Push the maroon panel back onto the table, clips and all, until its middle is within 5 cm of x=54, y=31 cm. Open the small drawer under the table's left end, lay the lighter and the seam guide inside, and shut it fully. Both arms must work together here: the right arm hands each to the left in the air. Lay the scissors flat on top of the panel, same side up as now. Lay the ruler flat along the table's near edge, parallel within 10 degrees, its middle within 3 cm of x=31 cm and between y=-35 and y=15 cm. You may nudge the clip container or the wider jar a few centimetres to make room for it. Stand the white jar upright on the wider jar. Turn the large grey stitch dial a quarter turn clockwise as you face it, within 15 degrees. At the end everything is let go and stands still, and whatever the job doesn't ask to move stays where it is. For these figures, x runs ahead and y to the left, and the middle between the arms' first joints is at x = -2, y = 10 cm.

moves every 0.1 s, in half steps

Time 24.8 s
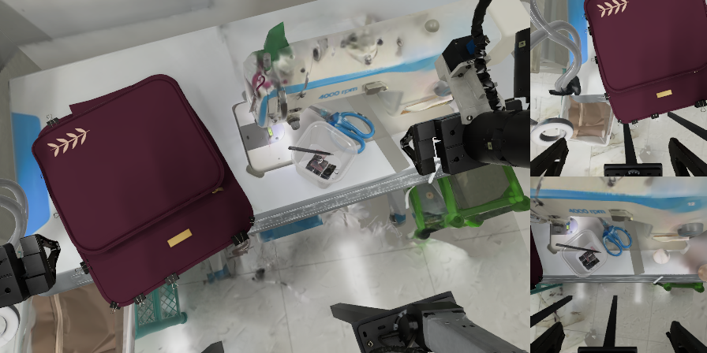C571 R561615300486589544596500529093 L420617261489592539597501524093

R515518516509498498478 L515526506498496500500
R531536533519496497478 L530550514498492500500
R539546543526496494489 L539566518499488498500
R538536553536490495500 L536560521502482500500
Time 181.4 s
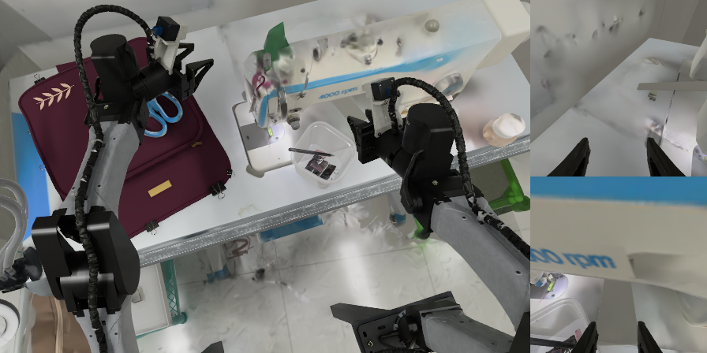C571 R546657330467552578592502538036 L469652365566531568572500431054

R498464493487498495490
R502466492489498495490
R504470491491498496490
R507474487493496496490
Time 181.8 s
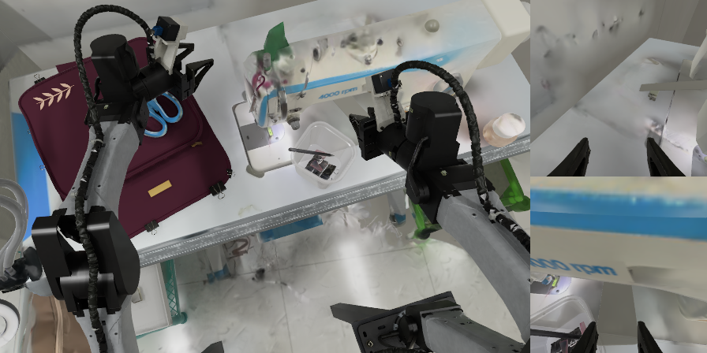C571 R546655329467558575592502539036 L469652365566531568572500431054

R508474485493494496490
R508470485491494496490
R508468485491492496490
R508464485491492496490
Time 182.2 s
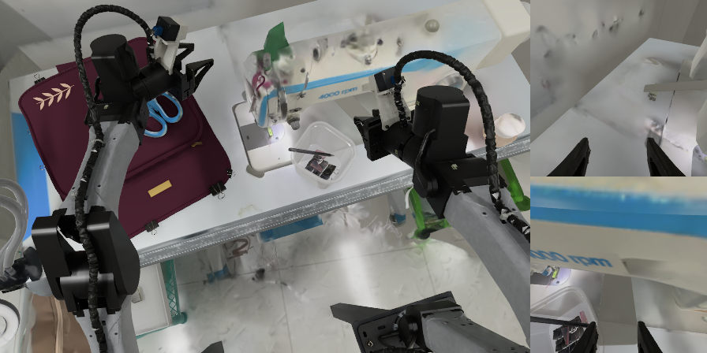C571 R548653327468564570592502539036 L469652365566531568572500431054

R508464484491490496490
R508462484491490496490
R508460484493490496490
R508458485496490499490
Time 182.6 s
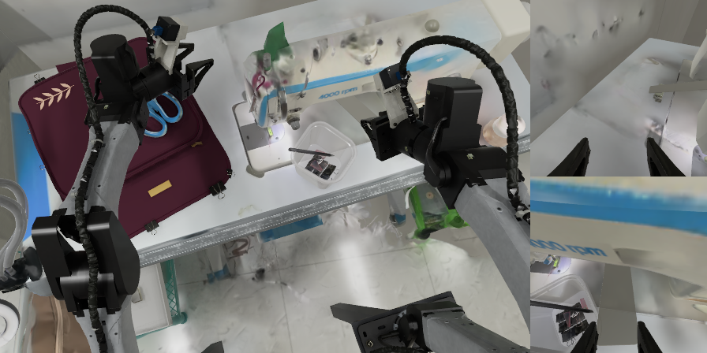C571 R551651325469570564591503541036 L469652365566531568572500431054

R509458488496490499490
R509460488496488499490
R509460488497488497490
R509460488497488497490
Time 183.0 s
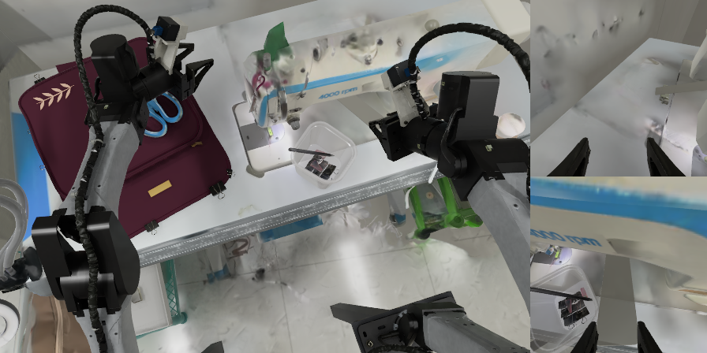C571 R554649323469574560590503543036 L469652365566531568572500431054

R509462488495490497490
R511462488495490497490
R511462490493490496490
R513464491493490496490
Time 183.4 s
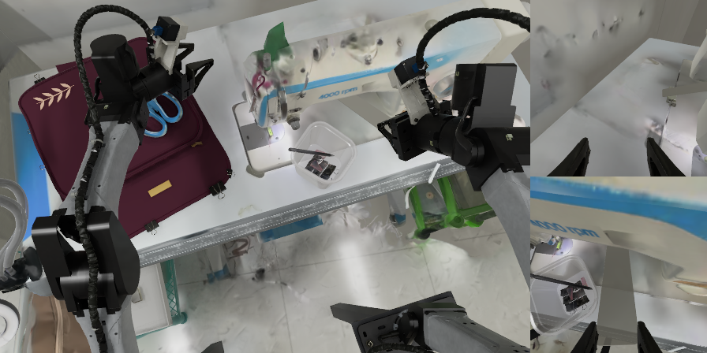C571 R557646320469578554589504545036 L469652365566531568572500431054

R513464491495490497490
R515466489495490497490
R516466487495490497490
R515466489495490497490
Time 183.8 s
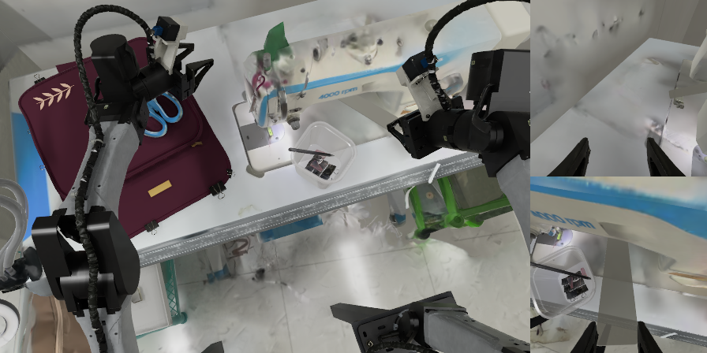C571 R560643318470582549588504547036 L469652365566531568572500431054

R513466489495492497490
R515468489497492495490
R515468491497494495490
R517470492499496496490
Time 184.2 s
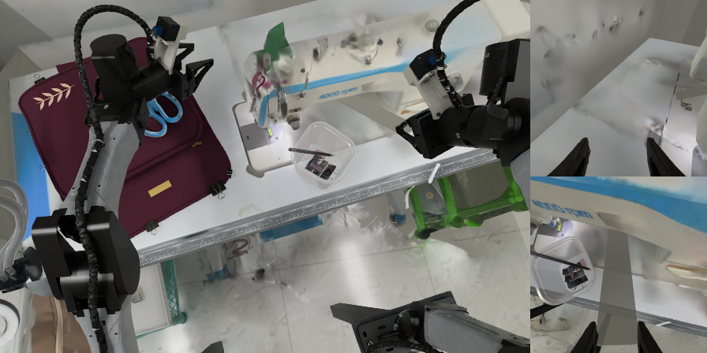C571 R563641317471585544587505548036 L469652365566531568572500431054

R518470494500498494490
R520472495500498494490
R519470497500500494490
R515474500
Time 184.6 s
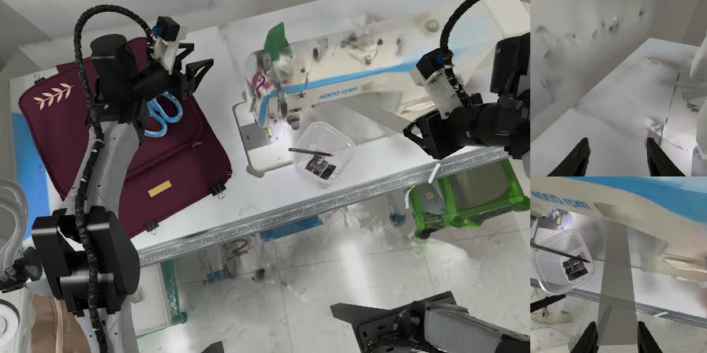C571 R565639314472587540587506548036 L469652365566531568572500431054

R515474500501500494490
R516476500501500494490
R515476500501500494490
R516476502502500492490
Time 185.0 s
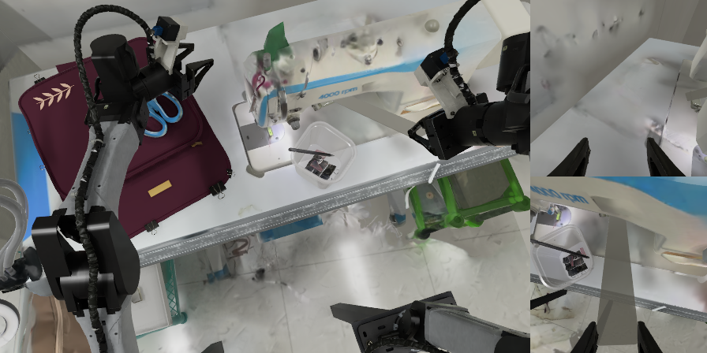C571 R567638313473588538587506548036 L469652365566531568572500431054

R518474502500500492490
R516476504502500492490
R513480505503500495490
R509482504505500495490
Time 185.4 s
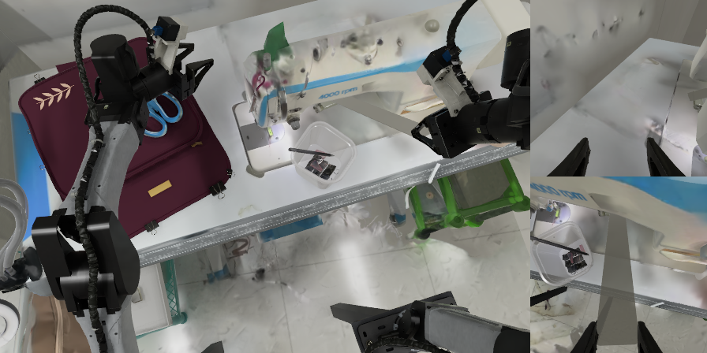C571 R567637313474589536587506548036 L469652365566531568572500431054

R509482506505500495490
R509482506505500495490
R509482506505500495490
R506484508505500495490
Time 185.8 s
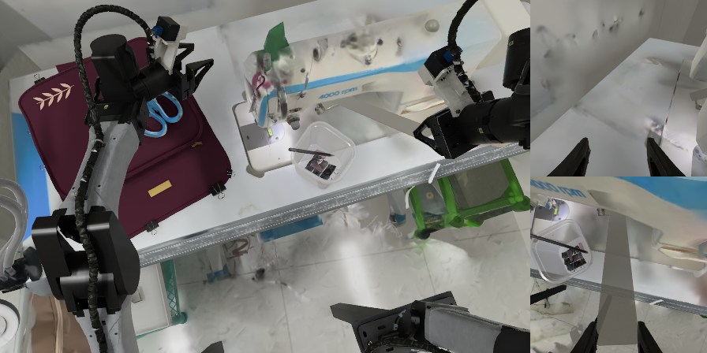C571 R568636312475590535588505548036 L469652365566531568572500431054

R504488509507500498490
R501490511506500500490
R499492510506500500490
R499492510
R499492510
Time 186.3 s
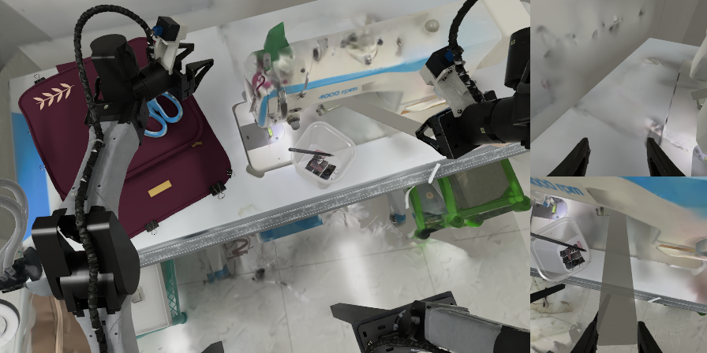C571 R569636312476591535588504548036 L469652365566531568572500431054

R499492510
R498494508
R498494508
R496494507
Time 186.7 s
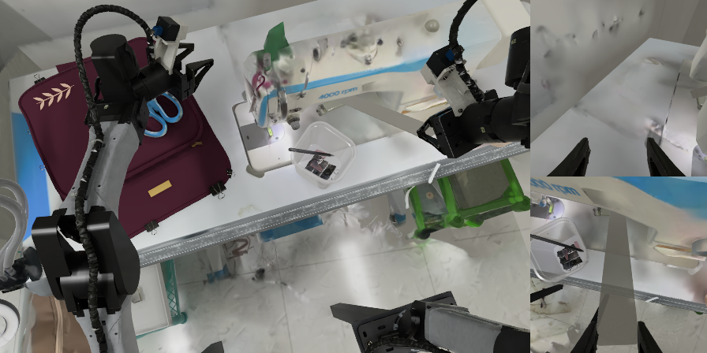C571 R569636312478591536588503547036 L469652365566531568572500431054

R497494505
R495496503
R497496503
R496496501
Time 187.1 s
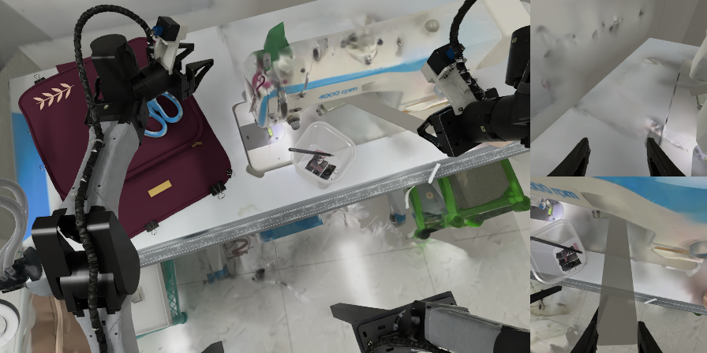C571 R570636313478590537588502548036 L469652365566531568572500431054

R496496499
R496498499
R496498499
hold
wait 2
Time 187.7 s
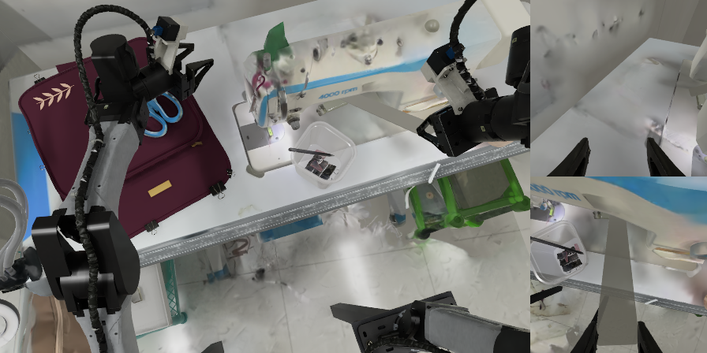C571 R569635313477590537588503548036 L469652365566531568572500431054

hold
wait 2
R504502501506492500490
R505504503513482497490
R500508506511478499490
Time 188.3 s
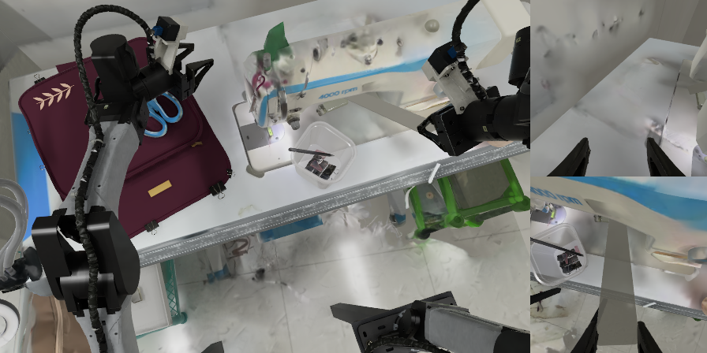C571 R570635314476588540586501550036 L469652365566531568572500431054

R494512507507476498490
R487516509500474498490
R487522509497476497490
R492530508491480496490
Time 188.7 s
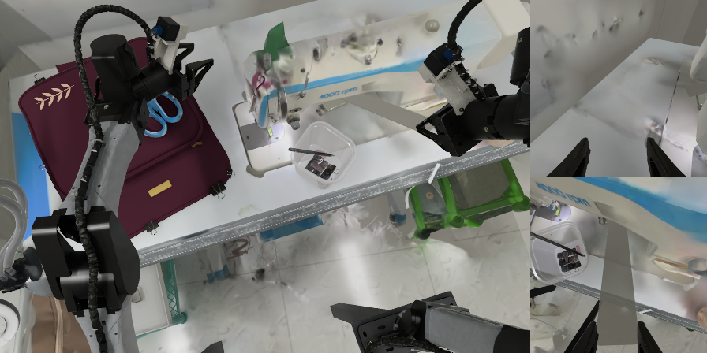C571 R569636315473588539582499558036 L469652365566531568572500431054

R495532505489482493490
R499524498487484493490
R500520492484484490490
R514516485485482488490
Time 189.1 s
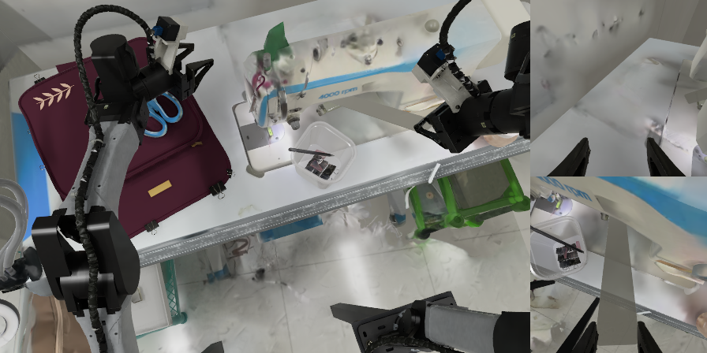C571 R569637316472589535578500563036 L469652365566531568572499431054

R528518478485478488490
R541524475485476488490
R547528477483476487490
R549532479480474489490
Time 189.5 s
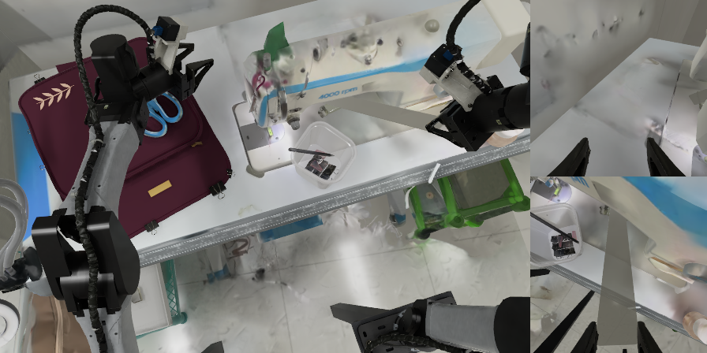C571 R574637317473590533572496569036 L469652365566531568572499431054

R549536479478472488490
R555538477478470490490
R560542474478470490490
R561542472478470490490
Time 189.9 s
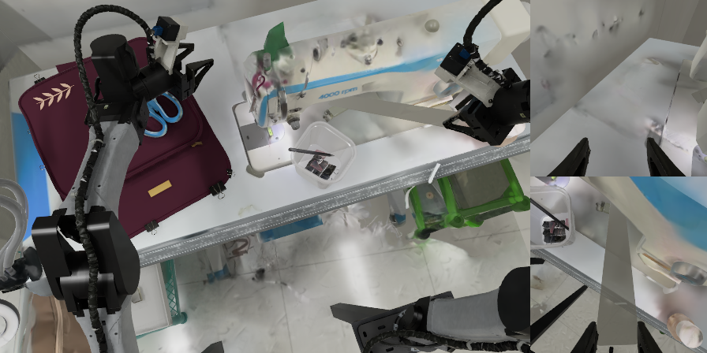C571 R582637319471591530564495577036 L469652365566531568572499431054

R563544471478472490490
R555542462476478490490
R551542453476486490490
R544542447474490487490
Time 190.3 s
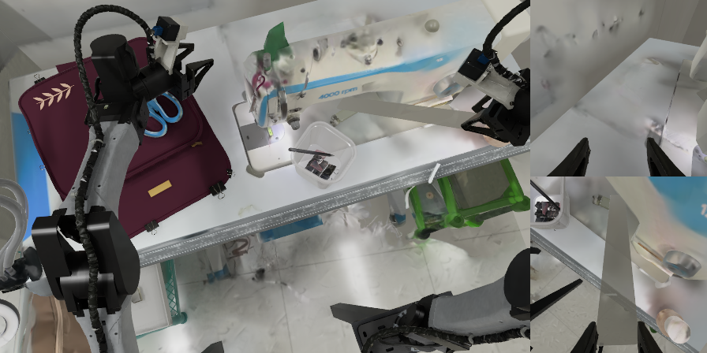C571 R590639319470591528558494581036 L469652365566531568572499431054

R543542443474492487490
R544544441474494489490
R547548438472494489490
R545548435472494489490
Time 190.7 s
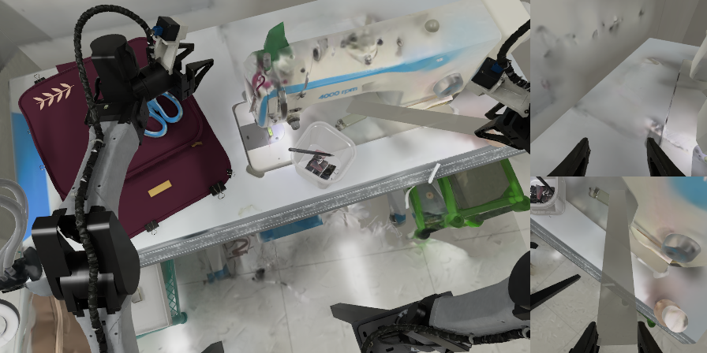C571 R596640316472592528557493582036 L469652365566531568572499431054

R543548435472494489490
R543546435470494488490
R543544435470494488490
R544542433470494486490
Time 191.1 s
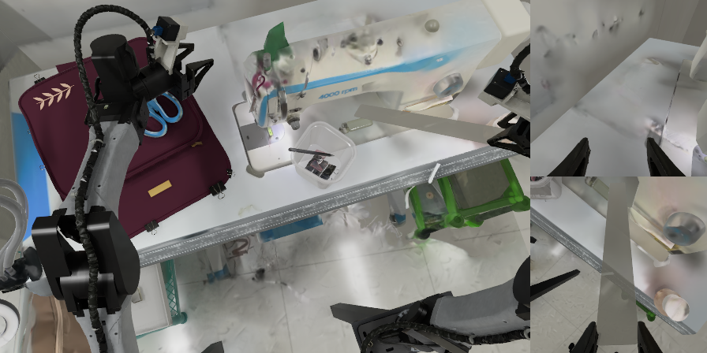C571 R601642312474593527557492582036 L469652365566531568572499431054

R543544435470494488490
R540544432470496488490
R538540431470498488490
R535542428470500488490
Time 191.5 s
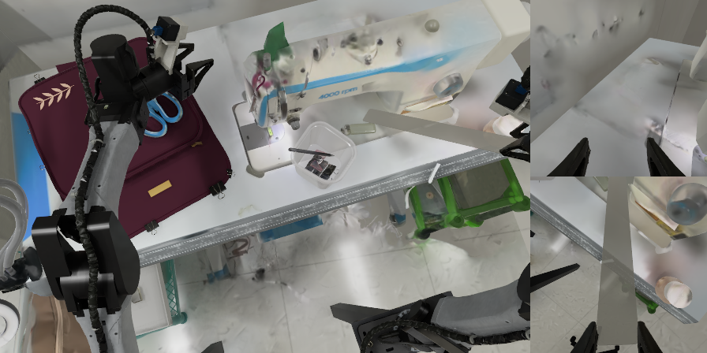C571 R606643309477594525558493581036 L469652365566531568572499431054

R535538426470500488490
R535534426472498489490
R535530428472498487490
R524526436474496487490
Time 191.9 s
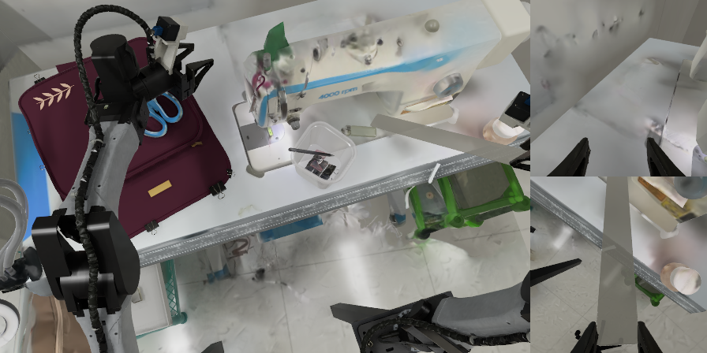C571 R612646304479595522560494580036 L469652365566531568572499431054

R522526437474498487490
R522526439474498489490
R523526440474498489490
R523526442474498489490
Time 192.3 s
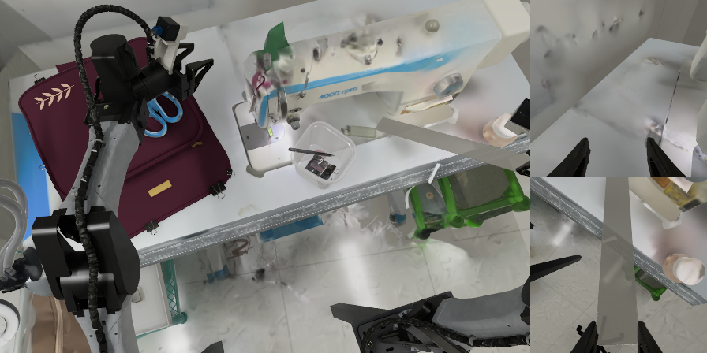C571 R614646301482596521561494579036 L469652365566531568572499431054

R519526443474498489490
R519526441474498489490
R516524446474496489490
R518524447474496489490
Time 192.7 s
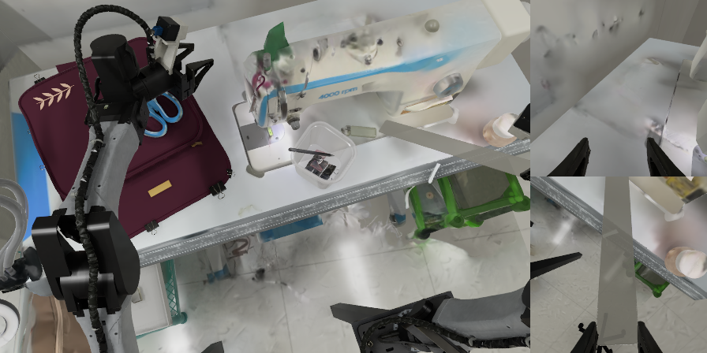C571 R615646299483596520562495579036 L469652365566531568572499431054

R515524448474498489490
R515524448474498489490
R512524452474498489490
R512522453475496492490
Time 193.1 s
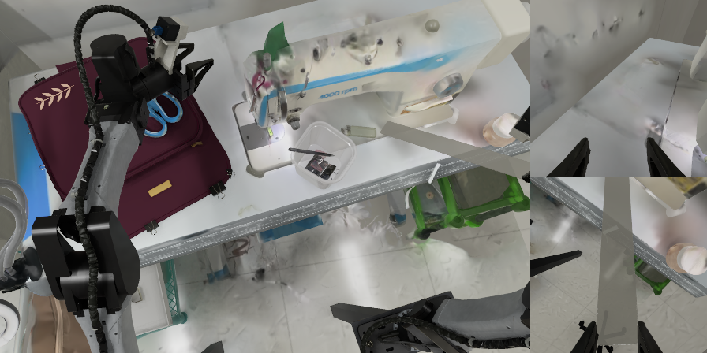C571 R616647298484597519562495578036 L469652365566531568572499431054

R509522455475496492490
R507522456475496492490
R507522456477496492490
R506520460477496494490
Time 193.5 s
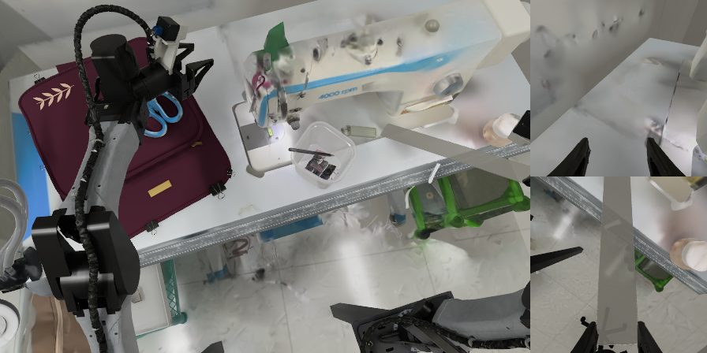C571 R617648296486598516562496579036 L469652365566531568572499431054

R504512468483496496490
R502506478486498497490
R498504485490498499490
R496504491
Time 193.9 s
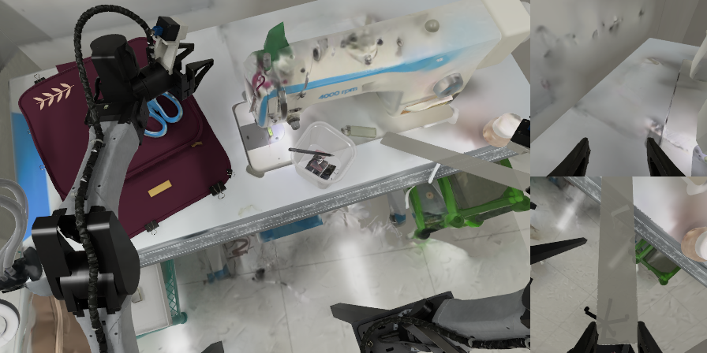C571 R618649292489599509561500579036 L469652365566531568572499431054

R497502497
R498502501
R497502505
R497502505
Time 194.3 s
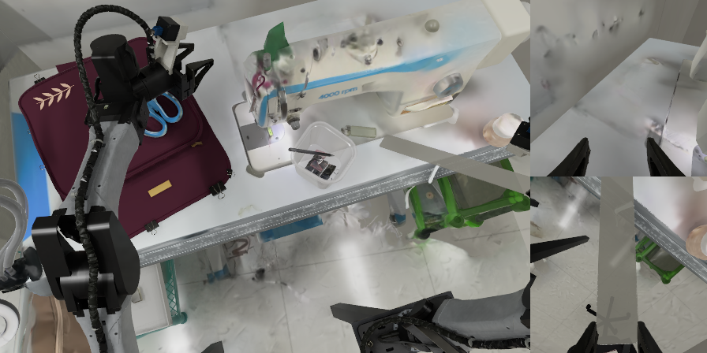C571 R618649291489599507560501580036 L469652365566531568572499431054

R499502506
R499502506
R499502506
R498502508
R499502506
R499502506
R499500504
R501500504
hold
R509510496500500498490 L492480483509504506500
R517522490499500496490 L482462466518508511500
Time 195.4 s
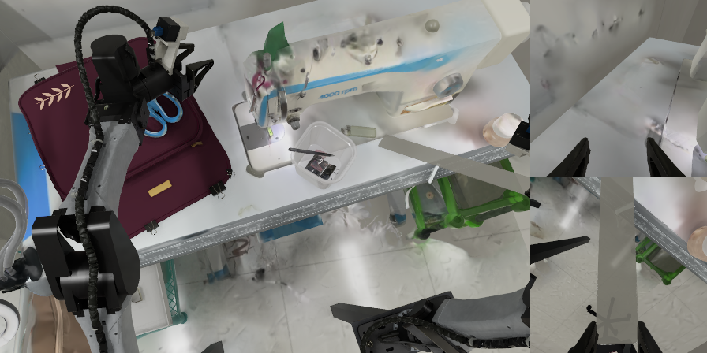C571 R618650291487599507560502580036 L469653364566532568572500430054

R525538482498498493490 L478444449527512515500
R535546478497498489490 L475408442539516518500
R541550475495496486490 L470380441551518519500
R543548476494496482490 L474374438555518520500
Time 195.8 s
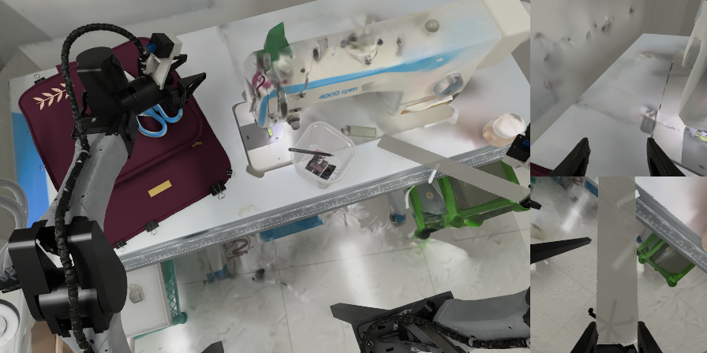C571 R620658289486599507561503579036 L465649356568530567567511427054

R548548475491496479490 L480390431553520520500
R550548473489496477490 L485406428550520521500
R549536477491496479490 L488418427548518522500
R549526477491496479490 L486422424546518522500
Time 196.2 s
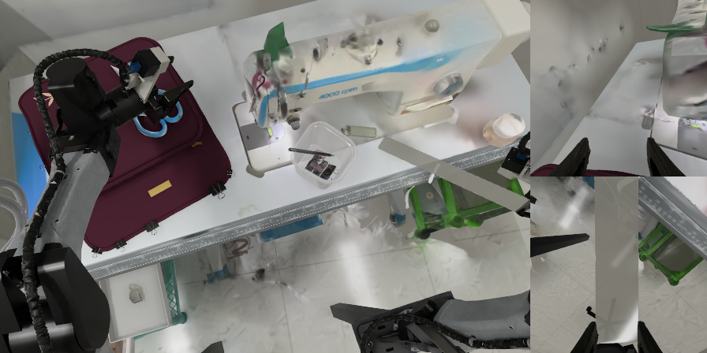C571 R623664286488599506561502579036 L462640346570524567560531426054

R544516480489498479490 L487424420548516522500
R537508485490498481490 L490424419548516522500
R524486487499498496490 L493432416548516522500
R516466487510496509490 L495434414548516522500
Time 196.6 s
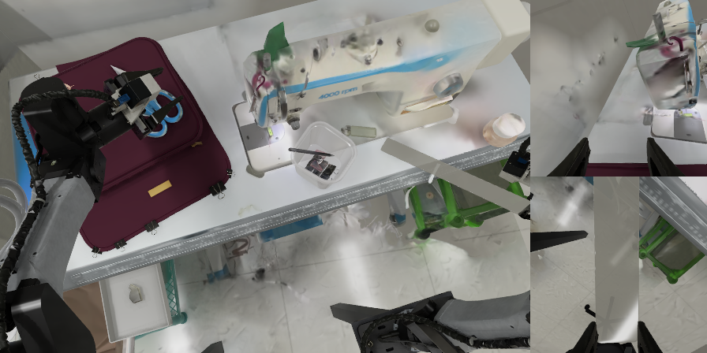C571 R625665285489599506560502580036 L460633334572518567552549430054

R501448490519494521490 L495442412546516522500
R480434499527490532490 L496446410546516522500
R438440509527478534490 L499452415544514521500
R408454512525470533490 L502458420540514520500
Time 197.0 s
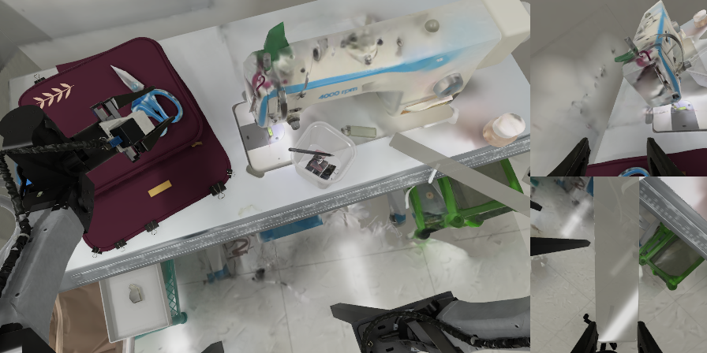C571 R624659282478597513557502582036 L459629322575513565543565438054

R402464512520468528490 L503464433535512517500
R395466517517466521490 L502468435533510517500
R392466518515464514490 L503474433533510517500
R399470518514464510490 L505478433531510516500
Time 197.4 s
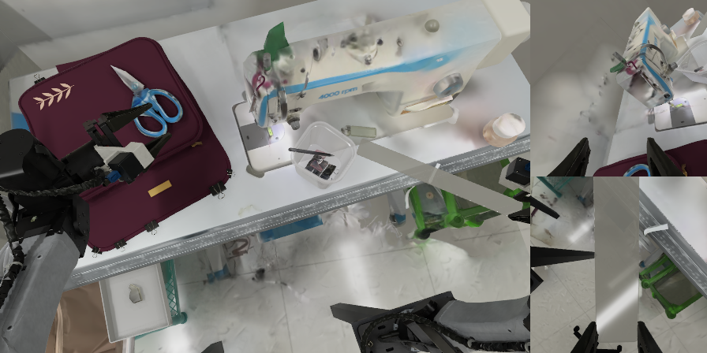C571 R613658284467594512544503590036 L459627314576511564537575444054

R399474518511462507490 L505476431533510517500
R401478518507462504490 L506478427533510517500
R414482515506468501490 L506482436529508516500
R415486518506468500490 L507484432531508516500
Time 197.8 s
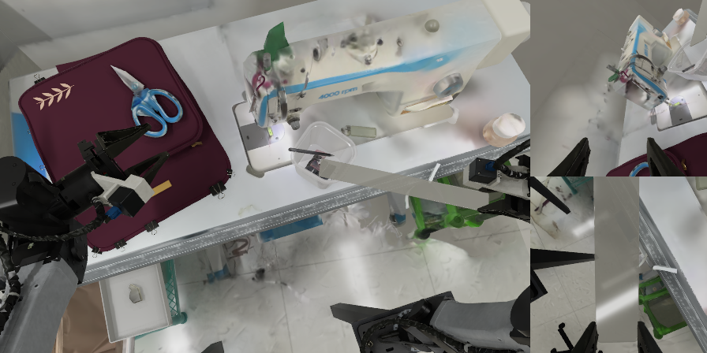C571 R597657288464593505522503598036 L459625304578507562528585455054

R417492520505466497490 L507488430531508516500
R429492519505470497490 L506492436527508515500
R431502522505470495490 L508492434529508516500
R433510522508470494490 L509494430531508516500
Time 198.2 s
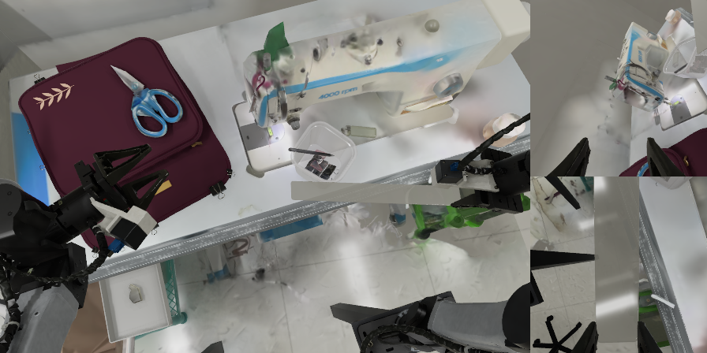C571 R585658291464593498502503600036 L460625295579505561521591465054

R442510518508474494490 L510500436525508515500
R443518523507472496490 L510500436527508515500
R446528527508472494490 L510500436529508516500
R448532528507472496490 L512506437525508515500
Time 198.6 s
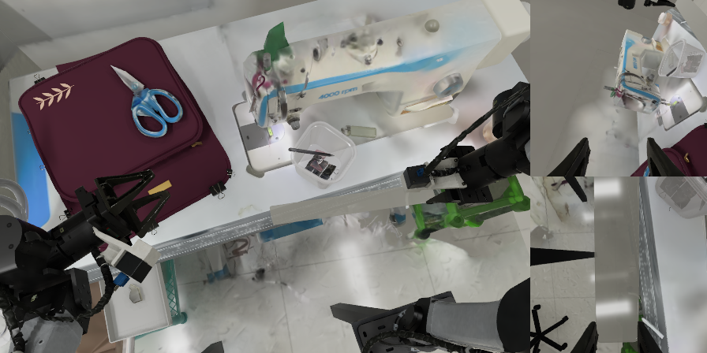C571 R576661294466594493486502599036 L461626288580503560515596475054

R454544526505476497490 L512506437525508515500
R469546525505486497490 L513506441525506515500
R473544524505488497490 L512510443523506514500
R480530522507492498490 L509508455518506511500
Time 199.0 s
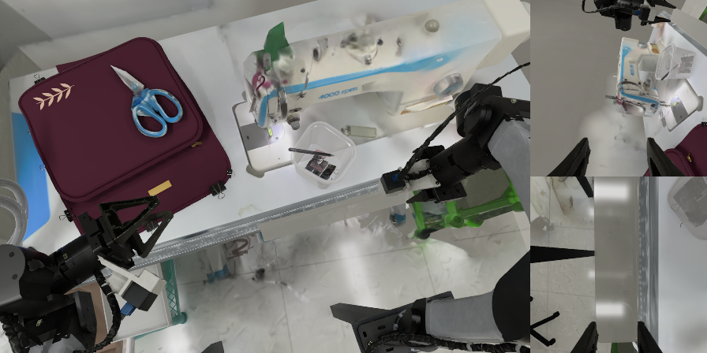C571 R569670296469594488473503596036 L463627278582502557507599487054

R486524521507496498490 L507506463516504508500
R492522516507500498490 L507510465513504507500
R490522514 L507510465511504507500
R491520512 L506506468511504507500
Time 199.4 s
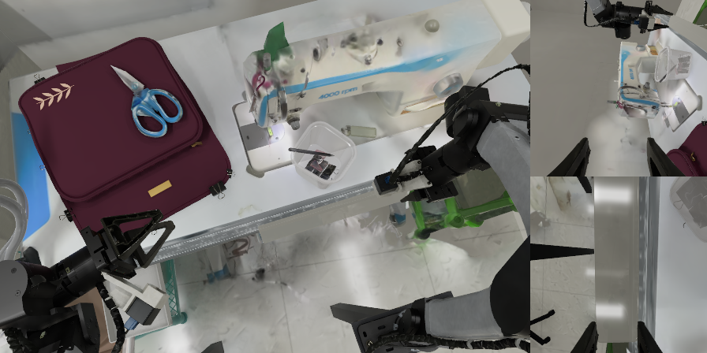C571 R568674298470595489472502596036 L464628274583501556503600494054

R491516512 L505508472509502506500
R491516512 L507512473507502504500
R491516510502500499490 L506512475505502503500
R491514510 L504510476505502503500
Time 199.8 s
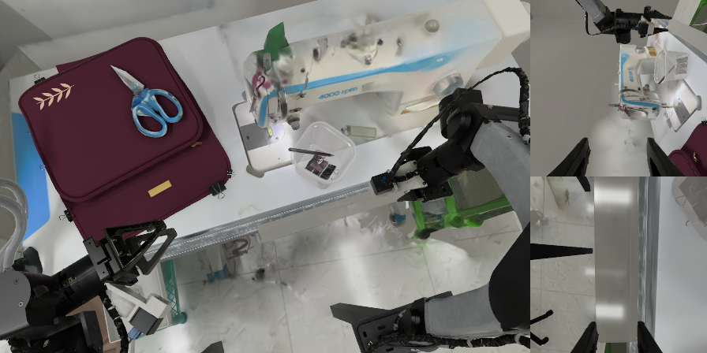C571 R567677299470595490471502596036 L465629271583501555500600498054

R492508508 L502504482
R492502506 L501504486
R493498504 L501506488
R493498504 L501506490
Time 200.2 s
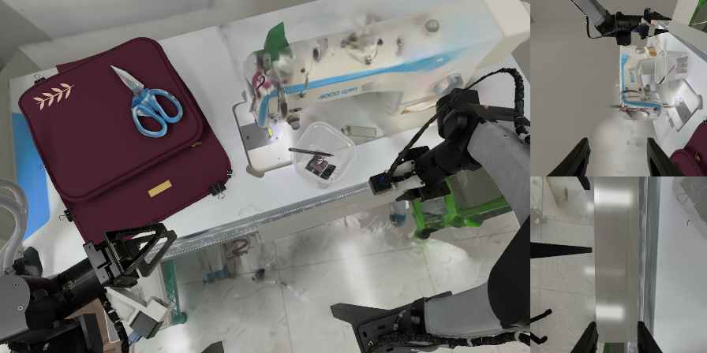C571 R567678299471595490471501596036 L465629271583501555499600500054

R493498502 L501506490
R495498503 L500506492
L502504492
L501502496
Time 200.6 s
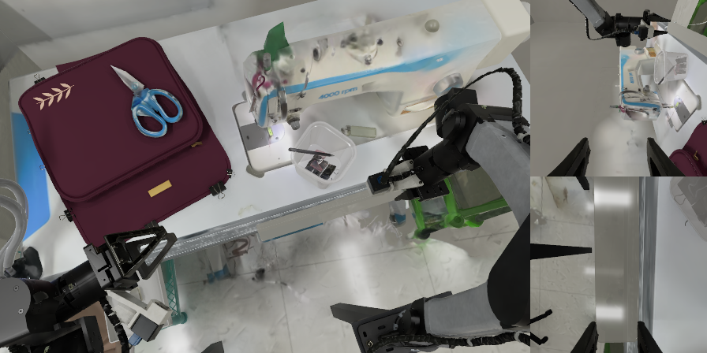C571 R567678299471595490471501596036 L465629270583501555499600500054

hold
hold
hold
hold
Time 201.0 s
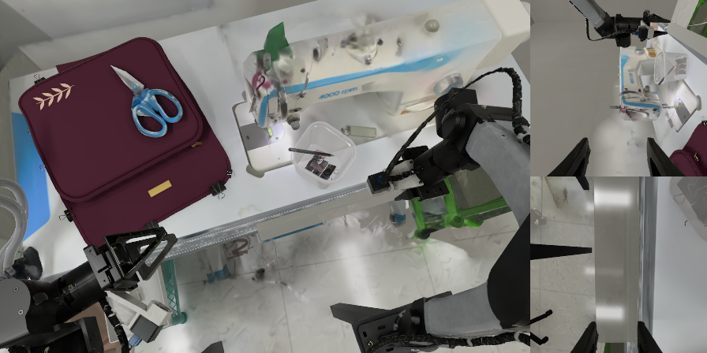C571 R567678299471595490472501596036 L465629269584501555499600500054

R494498507499500510490
R490500514498500518490
R487508526497500520490
R487512534498500516490
